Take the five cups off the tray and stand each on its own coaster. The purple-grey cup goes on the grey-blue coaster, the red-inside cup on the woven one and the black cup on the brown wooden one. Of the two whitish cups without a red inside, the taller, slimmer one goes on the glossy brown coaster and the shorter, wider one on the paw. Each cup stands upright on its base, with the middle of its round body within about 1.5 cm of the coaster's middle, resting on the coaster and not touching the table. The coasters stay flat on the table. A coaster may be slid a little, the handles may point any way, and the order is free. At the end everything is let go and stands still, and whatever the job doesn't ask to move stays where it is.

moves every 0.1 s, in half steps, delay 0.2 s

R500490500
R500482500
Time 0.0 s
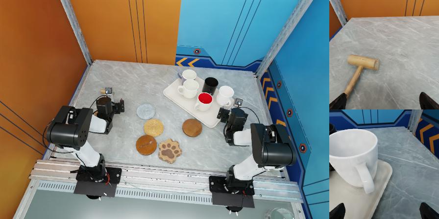C556 R599702384531538587595494469094 L435703400494541591600507503093

R495464503498500501500
R490450510495500503500
R482440517491500504486
R476440518486502507487
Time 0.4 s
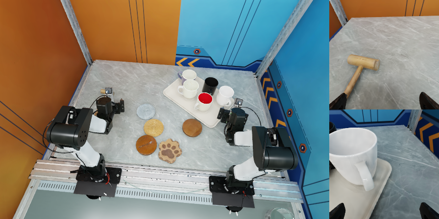C556 R598698384530540587595493470090 L435703400494541591600507503093

R475452512477504508480
R476464507472506509486
R473476504468506510480
R471484503463508510486
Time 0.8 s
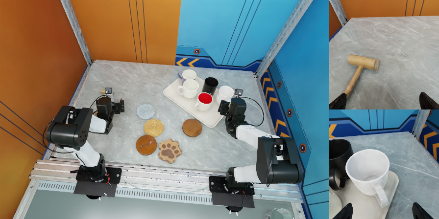C556 R593688388528545585596495472068 L435703400494541591600507503093

R465494505460508512480
R460506508456508513486
R452522508448508516488
R445526508444508516494
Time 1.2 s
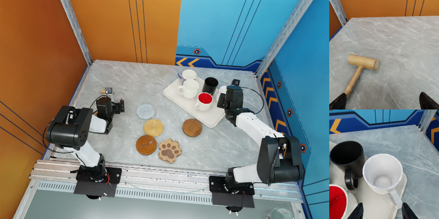C556 R585684393524562575596496472040 L435703400494541591600507503093

R442528508444508516500
R442534503445506518500
R452538494450506515500
R461538488456506513500
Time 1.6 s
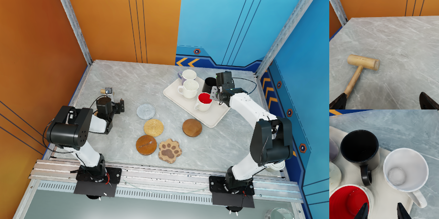C556 R576686398520577560596497472036 L435703400494541591600507503093

R476526482470504509500
R488512482482504505500
R494504485489504502500
R496498493494502502500
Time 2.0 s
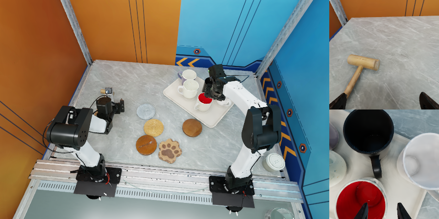C556 R572690397517587546596497471036 L435703400494541591600507503093

R494494499
R495494503
R497496502
hold
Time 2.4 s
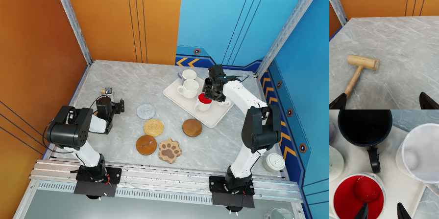C556 R572690397517588544596497471036 L435703400494541591600507503093

hold
hold
hold
hold
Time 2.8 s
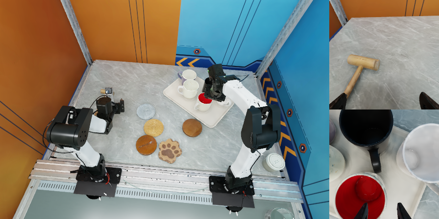C556 R572690396517589543595496470036 L435703400494541591600507503093

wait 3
R502526506
R505552511
R505570511
R507582507
R506562506503500501500
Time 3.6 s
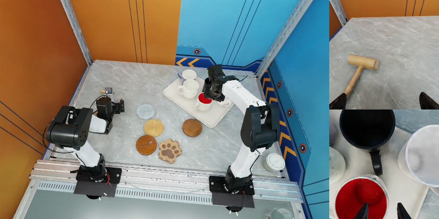C556 R571695398516589543595497470036 L435703400494541591600507503093

R504542507
R506522506506500501464
R506514506504500499464
R506512501502500499486
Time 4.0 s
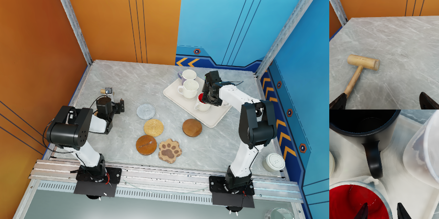C556 R571702398517589543595496470015 L435703400494541591600507503093

R506512498502500499490
R506488498502500499490
R506466498502500499490
R506442498
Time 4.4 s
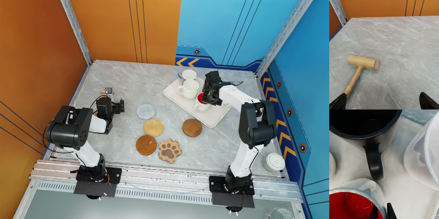C556 R571702398516589544595498470011 L435703400494541591600507503093

R506418498
R506420508507500500490
R503432512510500500490
R504450509510500500490
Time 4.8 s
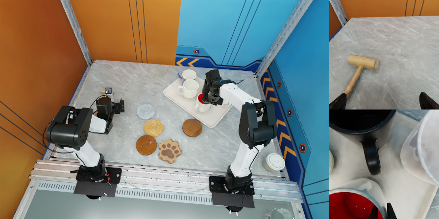C556 R571698397517590540595495470011 L435703400494541591600507503093

R504456507510500500490
R505454511513500501490
R503454515513500501490
R503454515514500503490
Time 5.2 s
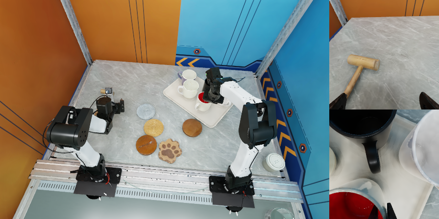C556 R571698396517591538595494471011 L435703400494541591600507503093

R502458513513500501490
R503474508508500502490
R501492504
R499504503
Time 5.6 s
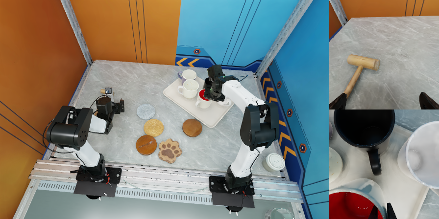C556 R572691398516589544596497471011 L435703400494541591600507503093

R499508503
R498508501
R498508501
R498506501
R498506501
R498506501
R498506501
R498506501
R500506500
R500506500
R500506500
R472508490499488498490
R445508479499476498490
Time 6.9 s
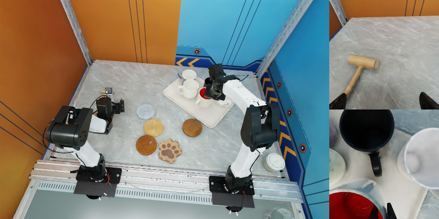C556 R572691398516588544596497471011 L435703400494541591600507503093

R403510464499458498490
R373508448497442499490
R355500439499434503490
R352486438502430503490
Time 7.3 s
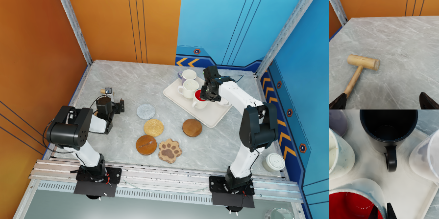C556 R560695395510589544599495487011 L435703400494541591600507503093

R351482441505430504490
R353484443505428504490
R355490439502428503490
R355492439502428503490
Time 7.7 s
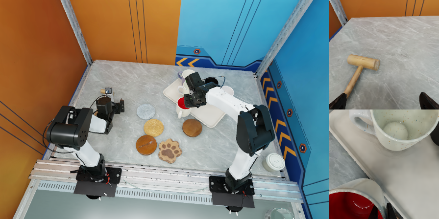C556 R535694387492589545597496524011 L435703400494541591600507503093

R354494442501428502490
R348496446501428502490
R362502453499436503490
R380508455499442503490
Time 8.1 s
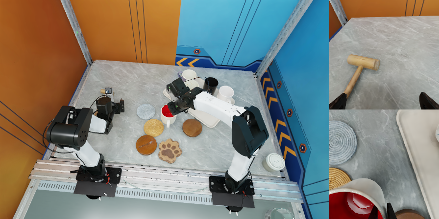C556 R512694378477589540582496558011 L435703400494541591600507503093

R419524466497458502490
R444536475498470501490
R469532487499482503490
R482524491499490503490
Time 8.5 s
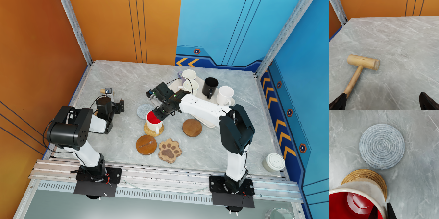C556 R497698372468589532565496576011 L435703400494541591600507503093

R492518491498494504490
R495522486497494502490
R499522484493494500490
R499520484493496500490
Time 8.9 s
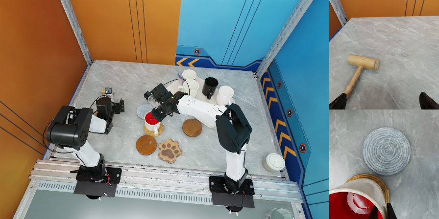C556 R495699373466588534563495577011 L435703400494541591600507503093

R499516484493496500490
R499514484494496499490
R497514485494496499490
R499514484494496499490
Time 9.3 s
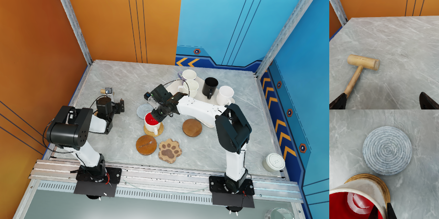C556 R495700373466588533563495578011 L435703400494541591600507503093

R500514486494498499490
R501512487
R499508491
R500506493
R500506493
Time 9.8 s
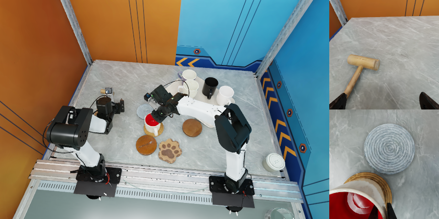C556 R495701372465588532562496578011 L435703400494541591600507503093

R500506493
R501506494
R501506494
R501506494
R501506494
R501506494
R501506494
R501506494
R506504494
R513502494
R517500493497498499490
R517502493
R517506493
R515508494
R515510494495500496490
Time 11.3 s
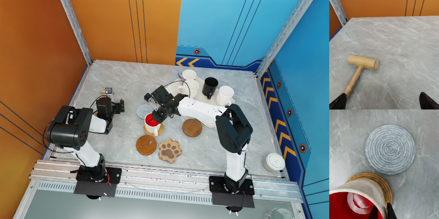C556 R495701372464587532562497578011 L435703400494541591600507503093

R515510494495500496490
R515508494495500496490
R515508494494500494490
R515508494494500494490
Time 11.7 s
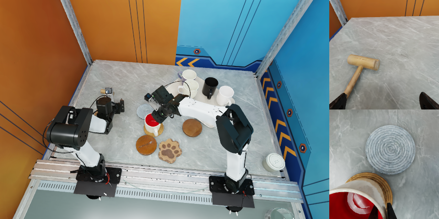C556 R495701372463587533562497579011 L435703400494541591600507503093

R515508494494500494490
R515510494496500493490
R515508494496500493490
R515508494496500493490
R514508495496500493490
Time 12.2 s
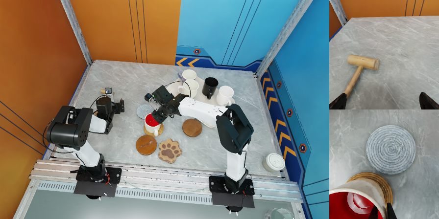C556 R495701372463587532562498579011 L435703400494541591600507503093

R513508494497500495490
R509506496
R509506496
R509506496
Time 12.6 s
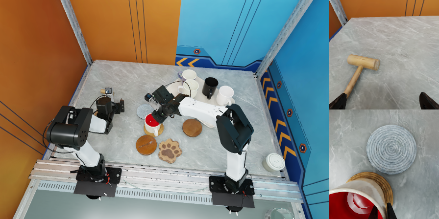C556 R495701372463587531561498579011 L435703400494541591600507503093

R508506494
R509506496
R509506496
R508506497
R508506497
R506506498
R504504499
R503504501
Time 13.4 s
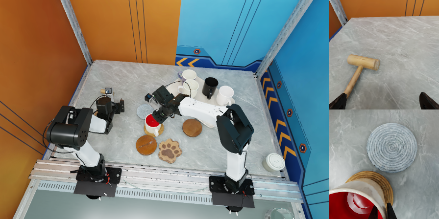C556 R495701371463588531561498579011 L435703400494541591600507503093

R503504501
R503504501
R503504501
R503504501
R503504501
R502504499
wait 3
R502514499
R502522499
R502524499499500498520
R500526500499500498520
R498514501498500497516
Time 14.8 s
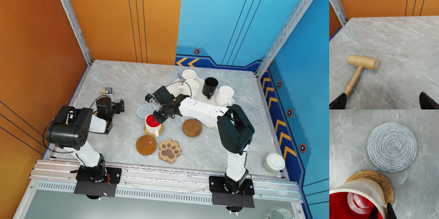C556 R496701371463587531561498579013 L435703400494541591600507503093

R486480515505500504500
R470426530513502513500
R458382541520502518500
R453364549523502523500
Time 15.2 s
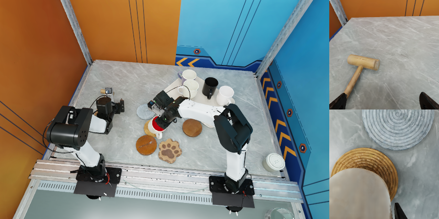C556 R502709364474594521560500580029 L435703400494541591600507503093

R453360551524502525500
R474384558524506525500
R494400567523512523500
R526410599527522525500
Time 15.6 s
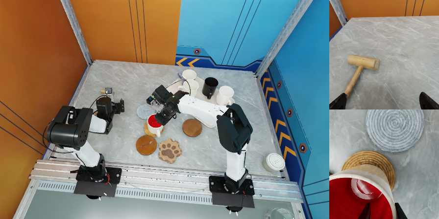C556 R501700366474594521561499580029 L435703400494541591600507503093

R547410627530528526500
R570410653532536526500
R584410668537540526500
R586408676541540525506
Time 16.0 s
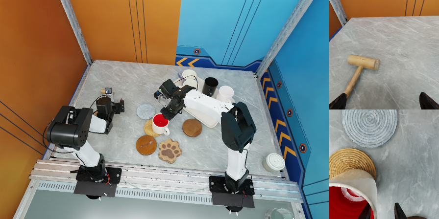C556 R514699375478595522571500571029 L435703400494541591600507503093

R582408681543540524506
R582414689545538520500
R587426690543538517500
R584434677541536514500
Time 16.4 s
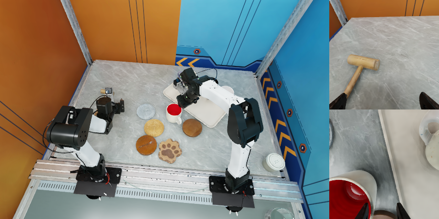C556 R534696394481593531585500553035 L435703400494541591600507503093

R576434666541534514500
R554432644539526512500
R540432627539522512500
R517430607538516510500
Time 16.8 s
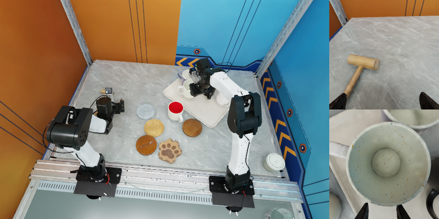C556 R551697411487592536593499537035 L435703400494541591600507503093

R501426594540512509500
R488424583541508511500
R484422581541506511500
R484422581541506511500
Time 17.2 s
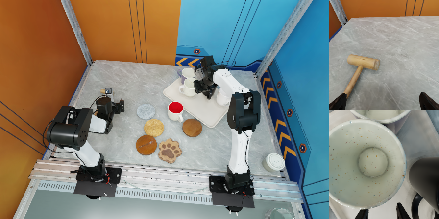C556 R555698414489593536594498533035 L435703400494541591600507503093

R484422581541506511500
R485426578541504511500
R485436571536502510500
R488450561532502508500
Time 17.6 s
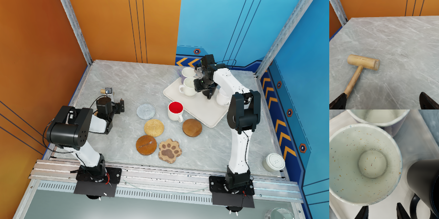C556 R555695416489591539595498531035 L435703400494541591600507503093

R489460548526500506500
R494484526515500504500
R497498509506500501500
hold
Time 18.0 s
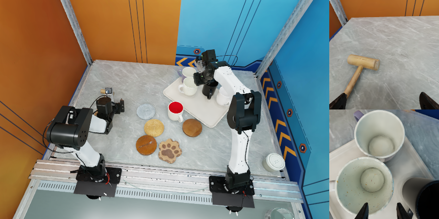C556 R553688424487585551595497530035 L435703400494541591600507503093

R501506494
R502508492
R502508492
R500506493
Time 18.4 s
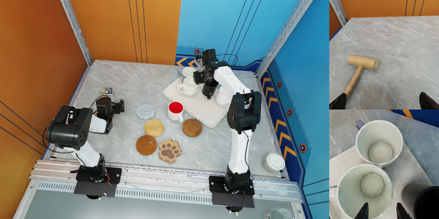C556 R553688425486584553596497529035 L435703400494541591600507503093

R501502494
R499502496
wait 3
R503498501500508500500
R505498504500518500500
R508498509500532500500
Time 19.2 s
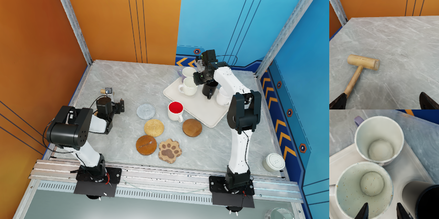C556 R553689424487584552596497529035 L435703400494541591600507503093

R512496514500540500500
R508496516500538500500
R508496519502536499500
R507506514500526500500
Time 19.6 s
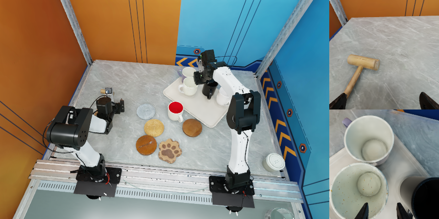C556 R555688425495584554599497514035 L435703400494541591600507503093

R507512510499516498500
R503512508499510498500
R501512509
R498512508
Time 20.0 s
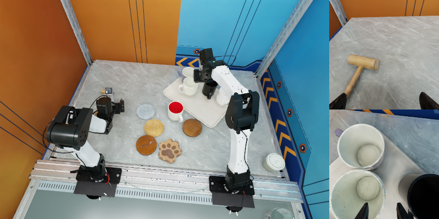C556 R556687425500584554600498504035 L435703400494541591600507503093

R498512508
R497508509
R497502507
R498496504
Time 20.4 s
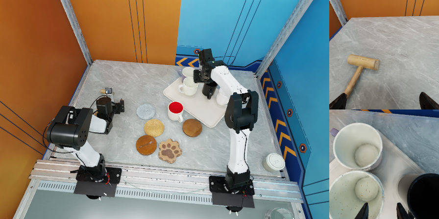C556 R556689426501584554600497503035 L435703400494541591600507503093

R500496500
R500496500
R500496500
hold
hold
hold
R500496500
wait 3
R500518507
R497538514
R498552516
R497568514
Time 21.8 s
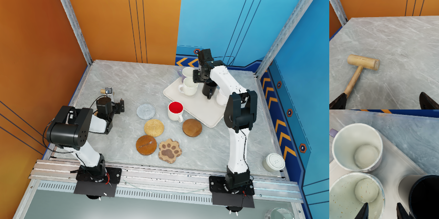C556 R555688427501584555600497502035 L435703400494541591600507503093

R500570507
R501560504
R501542502
R501530502
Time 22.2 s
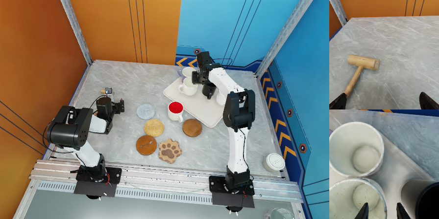C556 R555695429501584555600497502035 L435703400494541591600507503093

R502528499
R502528499
R502530496
R502530496
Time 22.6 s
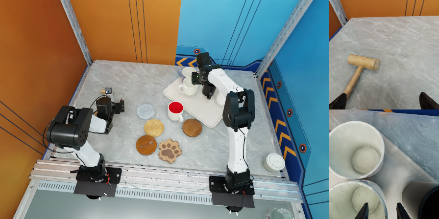C556 R555695429501583556600497502035 L435703400494541591600507503093

R502528496
R503520498
R502510499
hold
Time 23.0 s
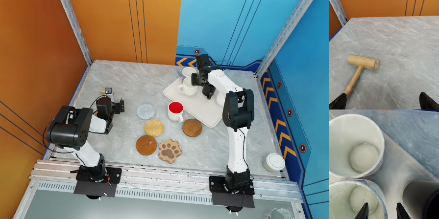C556 R555699429501584554600497503035 L435703400494541591600507503093

hold
hold
hold
hold
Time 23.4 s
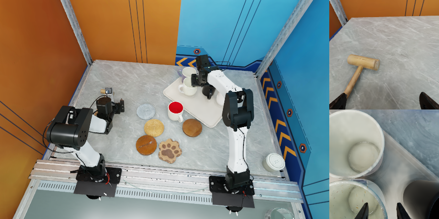C556 R555699429501584554600497503035 L435703400494541591600507503093

R499498498498498501465
R499498498498498501465
R499498498500498500486
R499498498500498500491
R499482498498498501491
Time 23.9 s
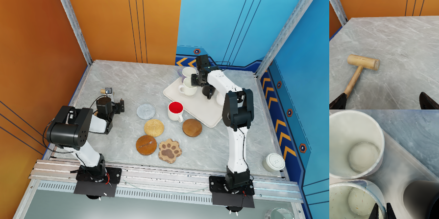C556 R555699429501584554600497502010 L435703400494541591600507503093

R499466498498498501491
R499440498
R498414504
R495416511508500502491
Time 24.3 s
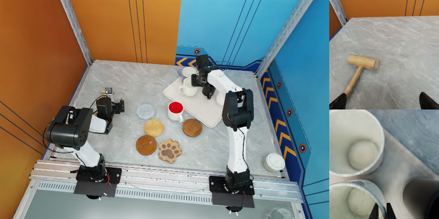C556 R555699427502586551600495504010 L435703400494541591600507503093

R496426515512502504491
R496444515513502505491
R497452514512502504491
R495448518515502504491
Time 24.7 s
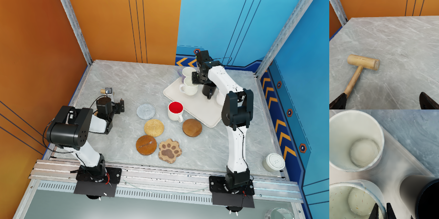C556 R556695426503588548600495504010 L435703400494541591600507503093

R493448522516502506491
R495448521516502506491
R495454518513502505491
R496466512511502505491
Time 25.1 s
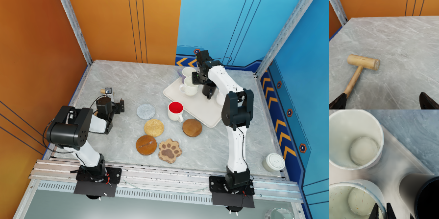C556 R555693427502587549600495504010 L435703400494541591600507503093

R498472508509502503491
R499480506507502503491
R499480503506500501491
R501482502
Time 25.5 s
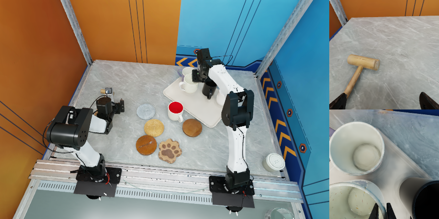C556 R555691429502586552600496503010 L435703400494541591600507503093

R500484500
R500490500
hold
R500504500
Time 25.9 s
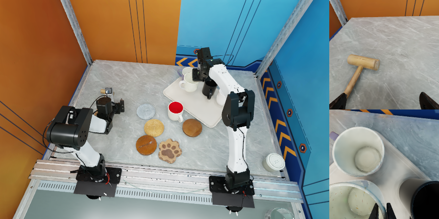C556 R555688429501584554600496503010 L435703400494541591600507503093

R499510498
R501508497
R502510499
R502510499
R499508498
R499508498
R501508497
R502508499
R502484499
R499458498
R499432498
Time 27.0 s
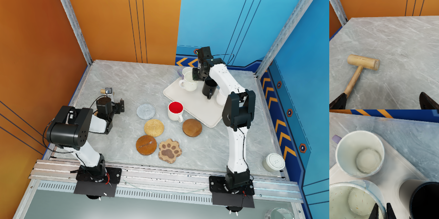C556 R555687429501584554600496503010 L435703400494541591600507503093

R498422501
R500452493493500500491
R500488483485498496491
R495526460479494495491
